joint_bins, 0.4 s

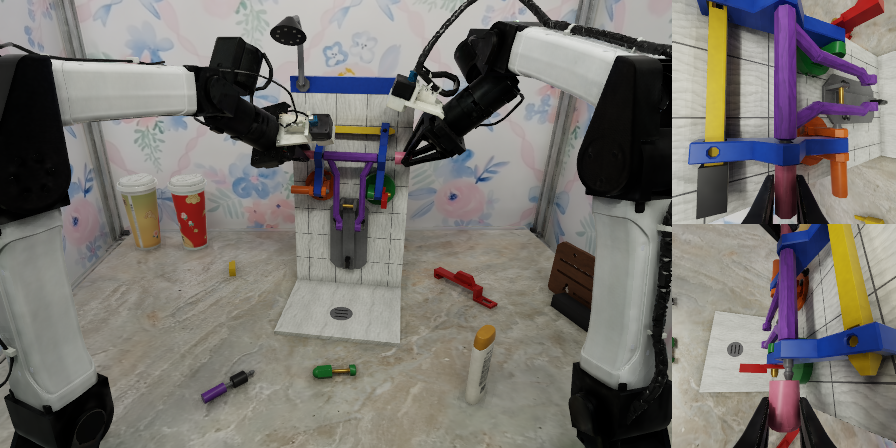R joints 10 102 113 -69 -36 -66, 391 -128 304, 30 66 -69, 95 -15 27, 21. L joints -26 93 89 -27 15 81, 420 59 303, 63 -59 -50, -56 10 -82, 14. Camera -317 18 484, 92 -2 -40, -2 -100 1

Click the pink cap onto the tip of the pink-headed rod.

128 128 128 128 128 128 25 128 128 128 128 128 128 0
